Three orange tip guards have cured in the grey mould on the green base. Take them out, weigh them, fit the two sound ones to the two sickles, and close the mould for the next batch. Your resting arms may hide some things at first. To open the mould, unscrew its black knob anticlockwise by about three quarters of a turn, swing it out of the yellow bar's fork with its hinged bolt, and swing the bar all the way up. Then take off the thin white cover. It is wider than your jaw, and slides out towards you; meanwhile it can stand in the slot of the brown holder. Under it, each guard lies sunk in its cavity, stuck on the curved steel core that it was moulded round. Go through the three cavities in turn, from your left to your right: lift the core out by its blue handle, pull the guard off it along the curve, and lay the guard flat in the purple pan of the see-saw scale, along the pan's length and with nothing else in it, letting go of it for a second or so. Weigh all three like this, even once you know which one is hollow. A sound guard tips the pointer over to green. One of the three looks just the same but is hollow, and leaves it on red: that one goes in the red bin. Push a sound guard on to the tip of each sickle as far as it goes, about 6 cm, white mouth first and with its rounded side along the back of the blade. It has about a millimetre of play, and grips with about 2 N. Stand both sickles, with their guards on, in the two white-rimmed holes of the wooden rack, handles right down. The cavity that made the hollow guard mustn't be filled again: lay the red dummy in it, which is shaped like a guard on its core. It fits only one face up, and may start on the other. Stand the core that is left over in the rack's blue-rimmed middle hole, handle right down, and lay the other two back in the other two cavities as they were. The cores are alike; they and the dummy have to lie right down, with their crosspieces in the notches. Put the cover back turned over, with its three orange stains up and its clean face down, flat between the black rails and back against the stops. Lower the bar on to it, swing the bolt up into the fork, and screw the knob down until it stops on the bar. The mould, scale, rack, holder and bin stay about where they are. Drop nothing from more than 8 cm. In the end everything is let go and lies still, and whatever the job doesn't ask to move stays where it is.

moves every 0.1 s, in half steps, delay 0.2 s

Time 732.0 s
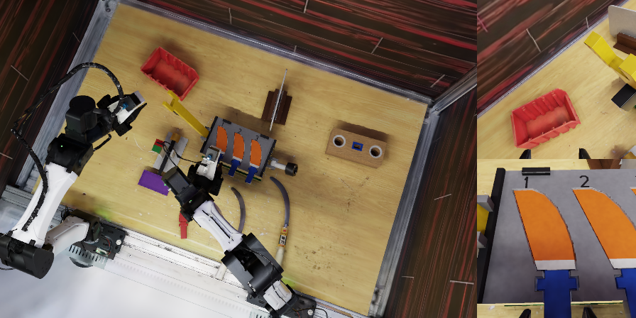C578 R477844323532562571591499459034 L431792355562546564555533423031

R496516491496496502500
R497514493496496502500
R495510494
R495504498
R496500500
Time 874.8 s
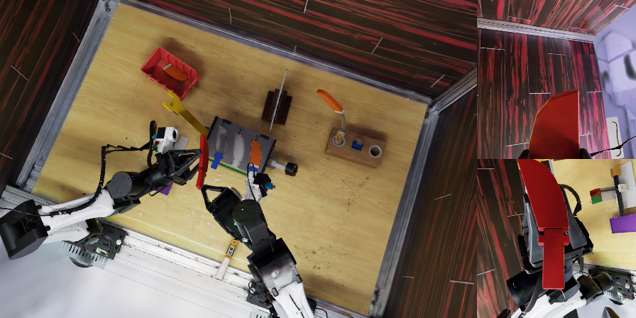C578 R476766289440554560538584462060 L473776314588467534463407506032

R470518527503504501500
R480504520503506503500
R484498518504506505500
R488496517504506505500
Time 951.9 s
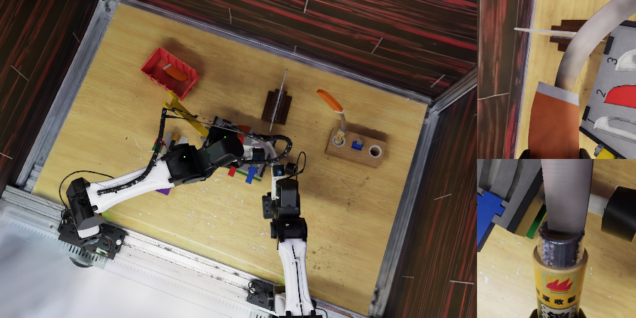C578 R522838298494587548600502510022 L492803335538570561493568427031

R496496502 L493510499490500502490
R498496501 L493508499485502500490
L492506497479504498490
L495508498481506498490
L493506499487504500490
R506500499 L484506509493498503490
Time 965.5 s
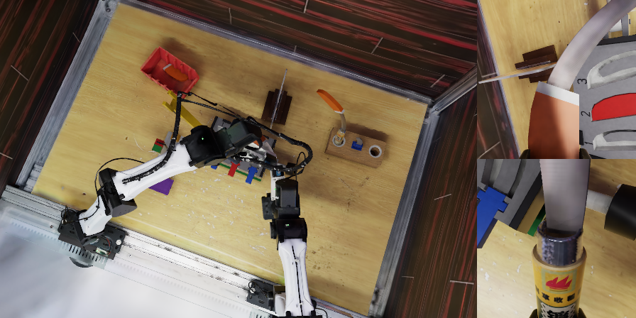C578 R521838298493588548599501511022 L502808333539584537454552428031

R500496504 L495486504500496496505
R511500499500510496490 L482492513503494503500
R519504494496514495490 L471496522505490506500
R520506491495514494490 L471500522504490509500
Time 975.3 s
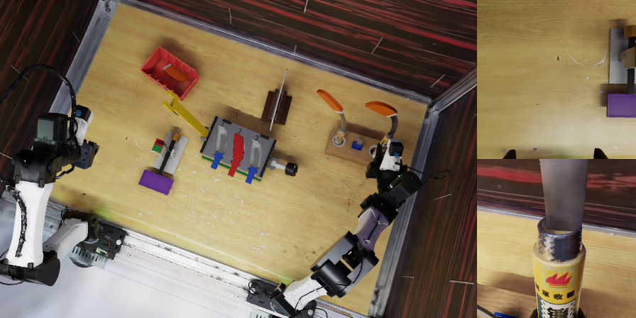C578 R600833333508538592600500491022 L394802326514591538594500465050

R501506517
R501502517
R500496515
R500494513
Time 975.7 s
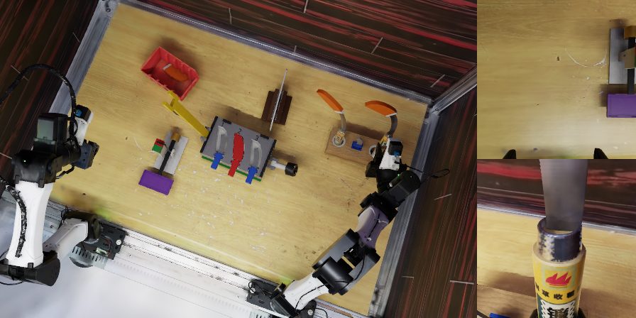C578 R601834334508538592600500491022 L394802327514591538594500465050

R500494513
R500494513
R499494512
R502494508
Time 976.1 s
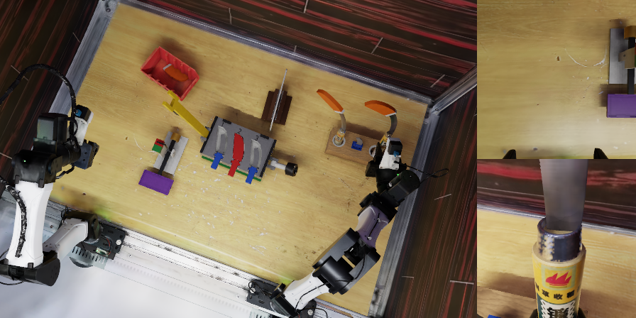C578 R601835335509538592600499491022 L394802327514591538594500465050

R503494503
R503496501
hold
hold
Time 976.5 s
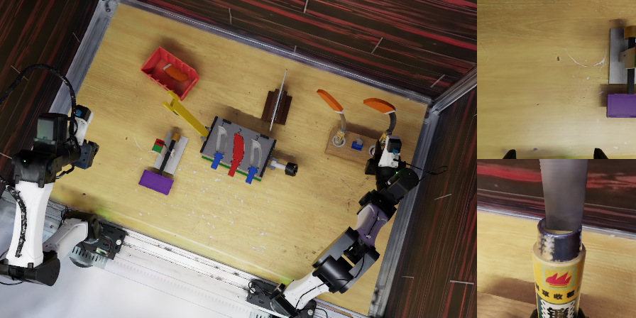C578 R601834336509537592600498491022 L394802327514591538594500465050

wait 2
R500506500
R500512500
R500518500506500499490
R499522498511500499490
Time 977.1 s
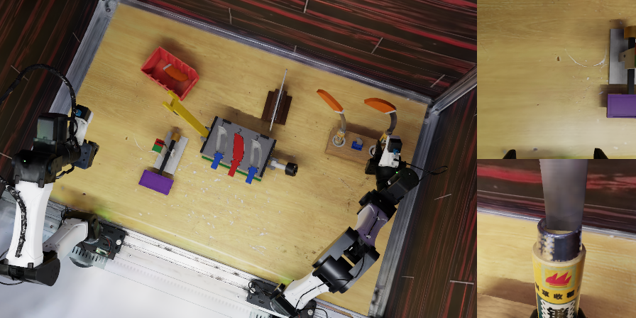C578 R601834336510537592600499490022 L394802327514591538594500465050

R496520495511498499490
R494524487513498500490
R495530485516498501490
R492534482517498503490
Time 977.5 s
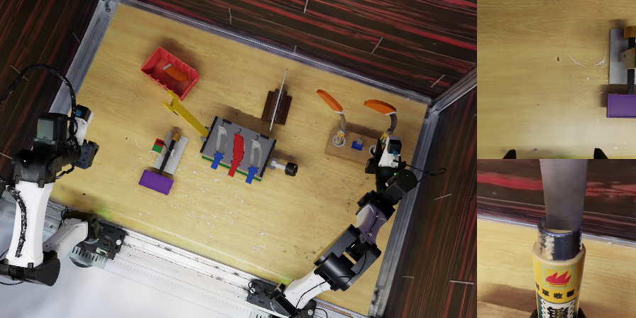C578 R601834337510531594599497490022 L394802327514591538594500465050

R491534484511498504490
R491534484502498505490
R493534484495500509490
R493534484493500510490
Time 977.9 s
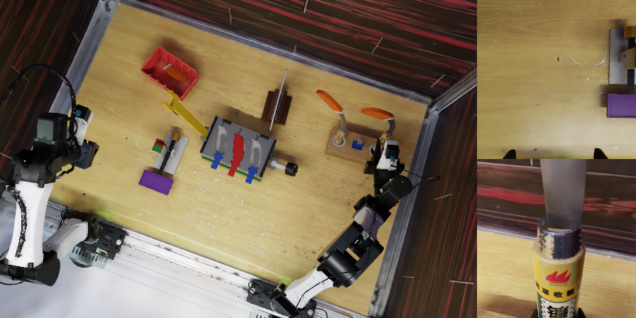C578 R601834337510521597599495491022 L394802327514591538594500465050

R493534484493500510490
R493534484493500510490
R495534485492500510490
R496534486491500509490
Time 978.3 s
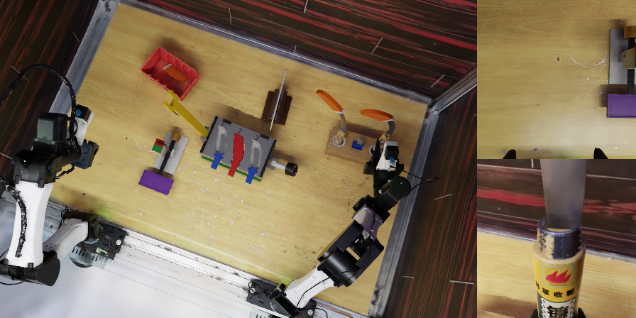C578 R601834337510519598599495491022 L394802327514591538594500465050

R495534489491500509490
R496532491491500509490
R497532493491502509490
R497532493491502509490
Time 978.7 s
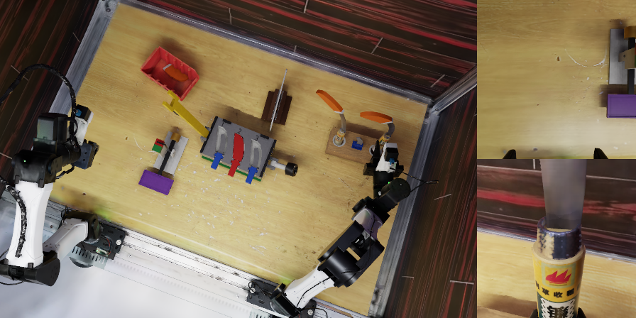C578 R600834336510518598599495491022 L394802327514591538594500465050

R498530495491502509490
R498528495491502509490
R498516496488502508490
R499506498484502509490
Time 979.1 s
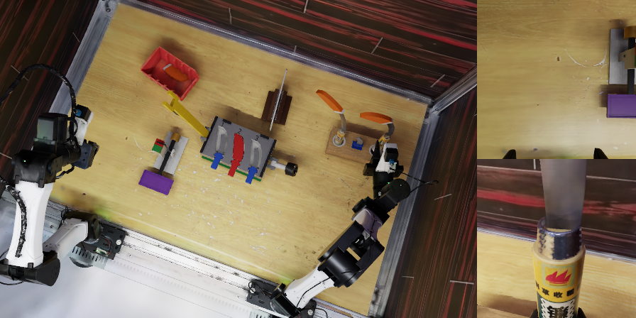C578 R600834336509518598599495491022 L394802327514591538594500465050

R498494501480502509490
R498482501479502507490
R497472503480502505490
R499442512490498498490
R499416518502496490490
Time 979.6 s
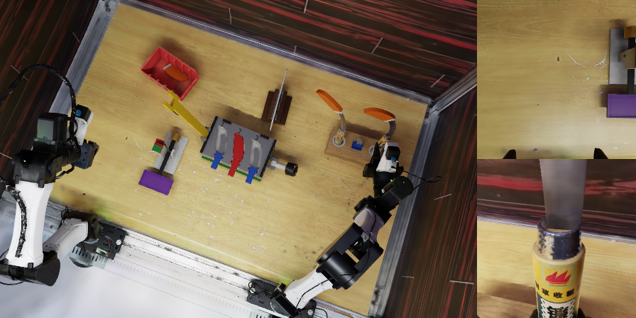C578 R600839334509530595599502490022 L394802327514591538594500465050

R500416515508498488490
R501416517513498485490
R504414518514498483490
R504414518516496482490
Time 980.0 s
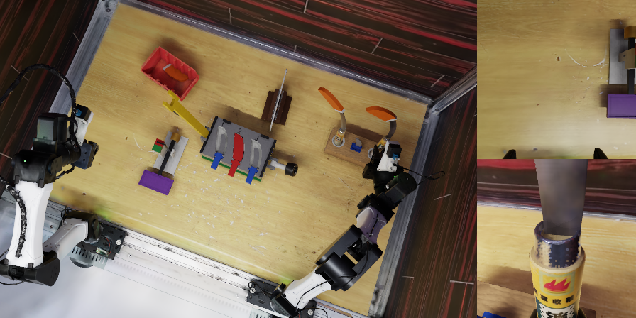C578 R600840334508538592599505489022 L394802327514591538594500465050

R504414518516496482490
R505416520516496482490
R505418522518496481490
R506420523520496480490
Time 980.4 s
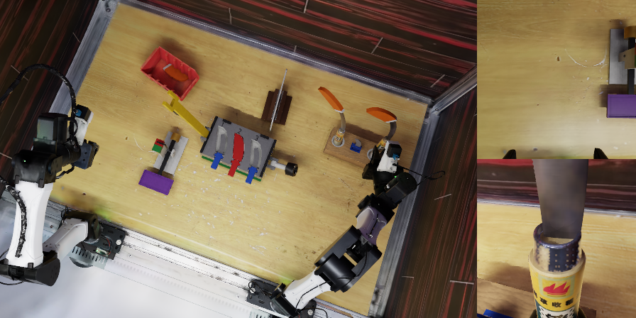C578 R600840333508540591599506488022 L394802327514591538594500465050

R508426523521496479490
R506458517516498486490
R502500505505498496490
R501530497
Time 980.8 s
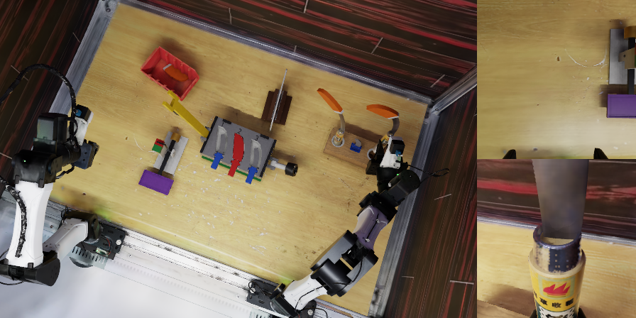C578 R601828336510532594600499490022 L394802327514591538594500465050

R500536496494500505490
R500536496494502505490
R500536496494502505490
R500534496494502507490
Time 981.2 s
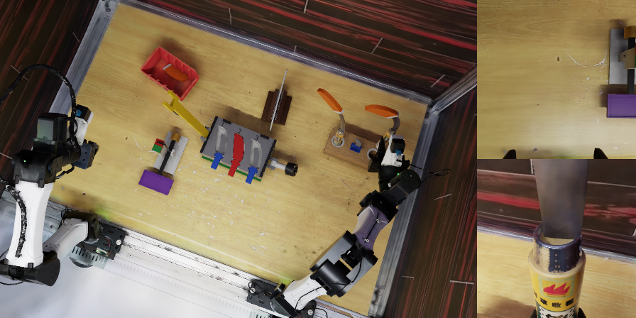C578 R601825337510529595600497491022 L394802327514591538594500465050

R499530494494502505490
R500520496
R501508497
R501502497
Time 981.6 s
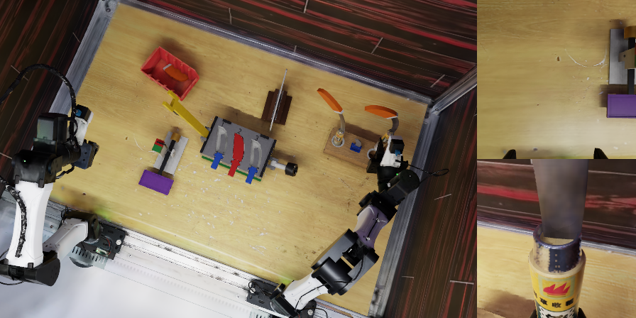C578 R601829336509531595600498491022 L394802327514591538594500465050

R501502497
R501504497
R497504488
R494506481
R492502477
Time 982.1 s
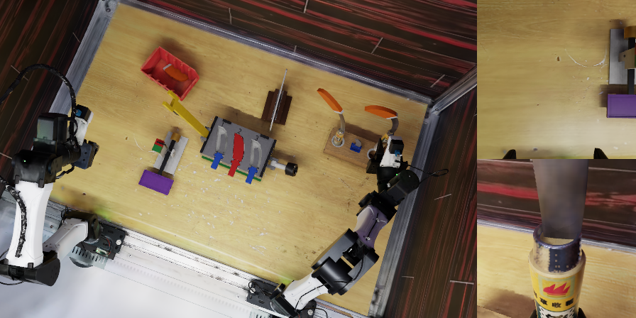C578 R601830336509531595600499491022 L394802327514591538594500465050

R494490481
R496478486506500495490
R495480485505500496490
R499486487
